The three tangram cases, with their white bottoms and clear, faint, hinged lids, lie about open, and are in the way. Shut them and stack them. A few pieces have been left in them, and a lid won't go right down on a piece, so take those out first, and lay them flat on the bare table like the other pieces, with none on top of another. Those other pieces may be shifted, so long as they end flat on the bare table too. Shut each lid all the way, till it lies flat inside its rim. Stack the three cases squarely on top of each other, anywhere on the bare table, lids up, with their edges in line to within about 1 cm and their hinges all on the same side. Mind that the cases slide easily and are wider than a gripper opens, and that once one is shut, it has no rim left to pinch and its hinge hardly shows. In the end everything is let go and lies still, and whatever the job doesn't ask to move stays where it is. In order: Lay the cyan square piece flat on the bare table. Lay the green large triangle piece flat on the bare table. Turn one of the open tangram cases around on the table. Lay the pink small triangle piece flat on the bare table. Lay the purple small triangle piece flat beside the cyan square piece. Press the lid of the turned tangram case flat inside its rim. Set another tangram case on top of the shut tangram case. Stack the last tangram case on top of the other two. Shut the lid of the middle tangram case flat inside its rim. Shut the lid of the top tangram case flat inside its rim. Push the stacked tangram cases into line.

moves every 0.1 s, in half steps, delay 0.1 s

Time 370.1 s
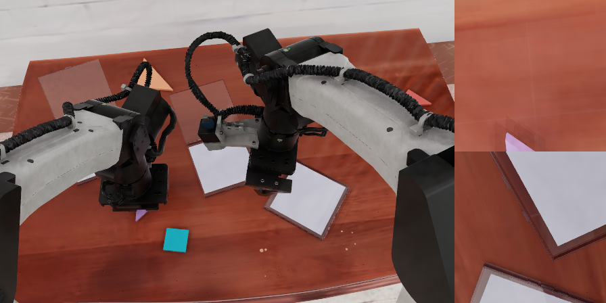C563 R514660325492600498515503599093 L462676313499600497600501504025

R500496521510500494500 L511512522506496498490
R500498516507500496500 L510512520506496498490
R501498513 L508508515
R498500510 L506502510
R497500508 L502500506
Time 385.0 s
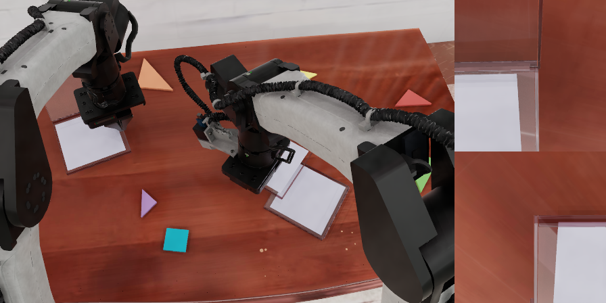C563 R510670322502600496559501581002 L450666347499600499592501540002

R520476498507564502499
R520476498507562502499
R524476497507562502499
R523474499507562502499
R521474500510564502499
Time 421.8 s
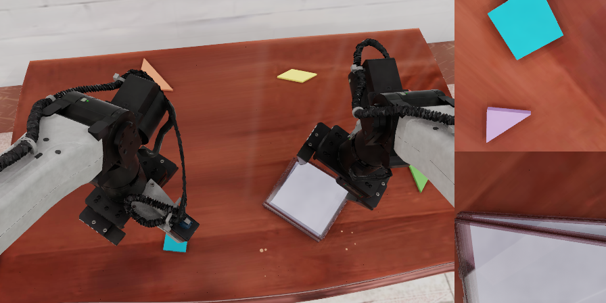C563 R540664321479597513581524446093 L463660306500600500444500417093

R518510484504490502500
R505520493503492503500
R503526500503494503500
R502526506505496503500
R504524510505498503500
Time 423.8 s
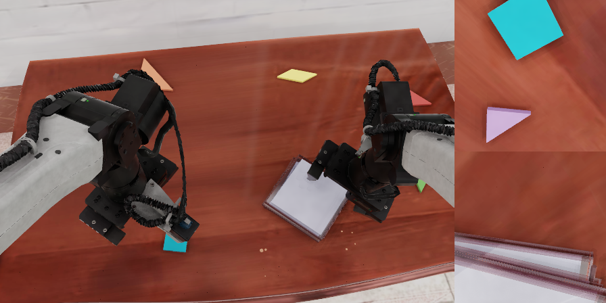C563 R544673319477597512583526450093 L463660306500600500444500417093

hold
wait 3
R496498511
R494498521
R494496524
R494486535
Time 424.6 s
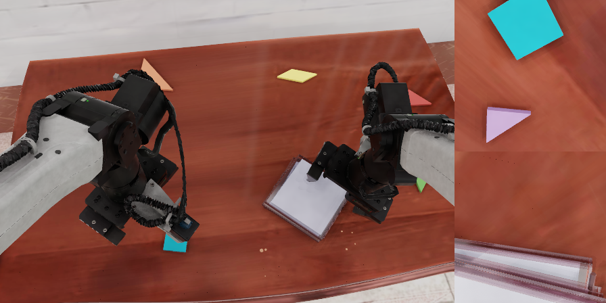C563 R544675319477597510582525449093 L463660306500600500444500417093

R495480539507500499500
R495482534507500499500
R494484529
R493486528
R492484534
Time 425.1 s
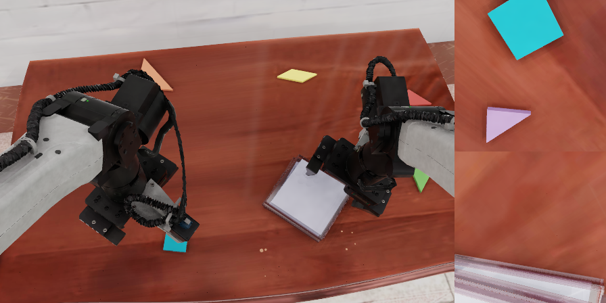C563 R544674322477597511582525449093 L463660306500600500444500417093

R492484534
R491484529
R492486521
R492486518
R493486517
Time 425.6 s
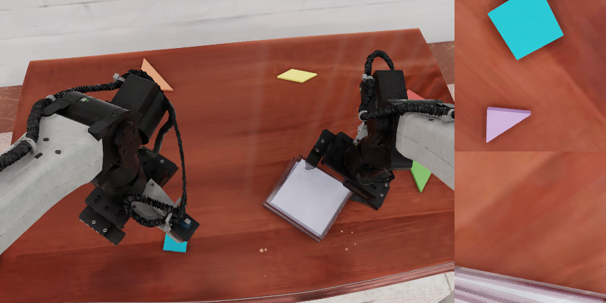C563 R543674325477597511583525450093 L463660306500600500444500417093

R493486517
R493486517
R495488512
R498494504
hold
hold
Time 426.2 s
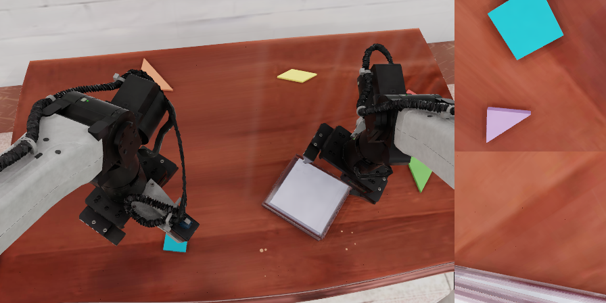C563 R542673327477596514582527450093 L463660306500600500444500417093

hold
R518496484
R536492468
R555480454
R570468438
R565464435
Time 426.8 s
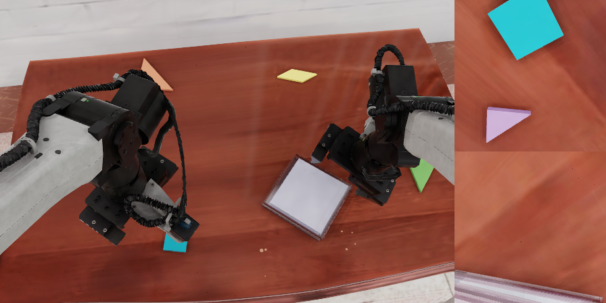C563 R547671326478596515581527448093 L463660306500600500444500417093

R568452429494492500500
R574444421493490501500
R571440427493490504500
R560434441497488503500
R525450459498484504500
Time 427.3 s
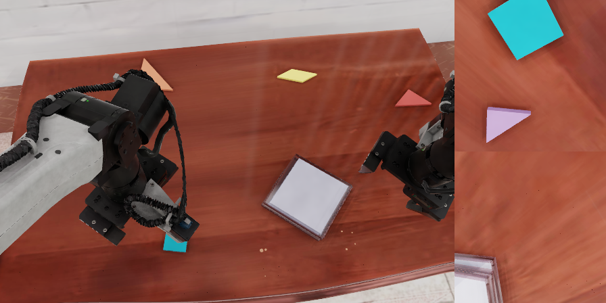C563 R565662317481597515580524445093 L463660306500600500444500417093

R502470466498486504500
R490482471498488507500
R489484478500492506500
R490484482502492506500
R490484485504494504500
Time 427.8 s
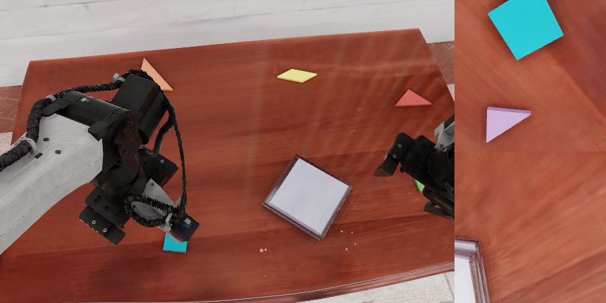C563 R568659314480597512582524448093 L463660306500600500444500417093

R492486488503496503500
R496494490
R499502493
R499504496
R500504497
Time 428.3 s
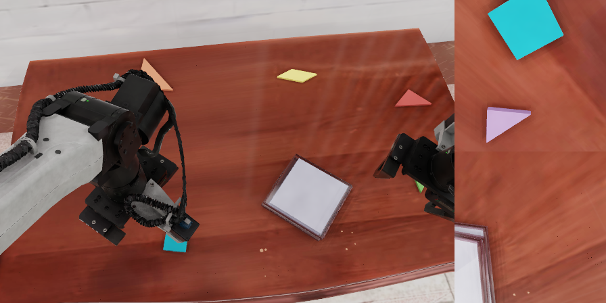C563 R567657313478597513583526451093 L463660306500600500444500417093

R499504499
R500504497
R500504497
R499504499
R499504499
R500504497
R500504497
R499504499
R499504499
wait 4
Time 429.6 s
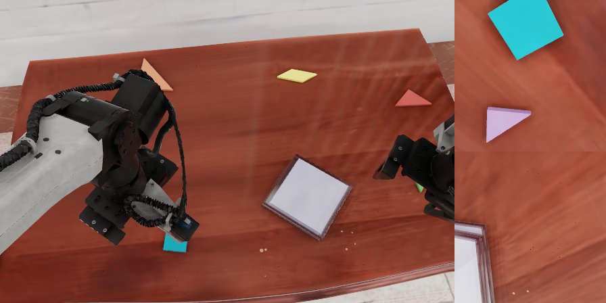C563 R566657313478597513583526450093 L463660306500600500444500417093

hold
hold
hold
hold
hold
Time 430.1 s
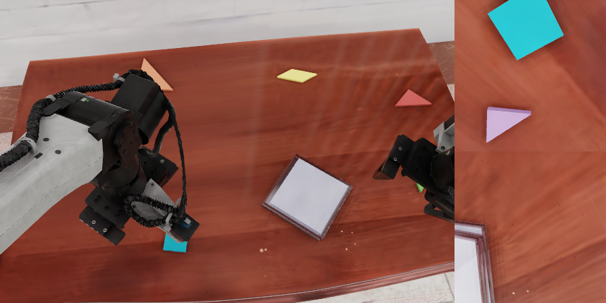C563 R566657313478597513583526450093 L463660306500600500444500417093

hold
hold
hold
hold
hold
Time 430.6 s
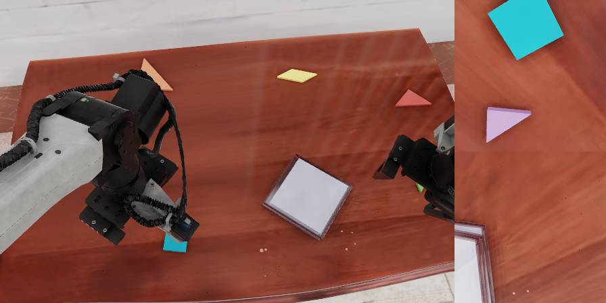C563 R566657313478597513583526450093 L463660306500600500444500417093

done
